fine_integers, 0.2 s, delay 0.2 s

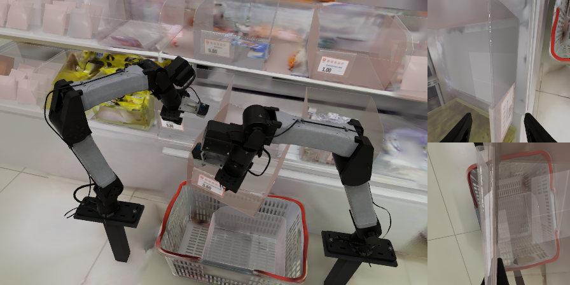R -13 29 506, 12 22 -97, 95 -30 5, 3. L 274 215 522, 51 -14 -85, -84 12 -52, 59. Camera -555 11 1118, 76 8 -64, 14 -99 4
-1273,2917,50601,-24201,-17913,-3442,306,27428,21534,52226,-17879,21007,-6471,5941

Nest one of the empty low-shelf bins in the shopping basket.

-5646,4203,48467,-27169,-13269,-4569,0,27428,21534,52227,-17887,21015,-6481,6014
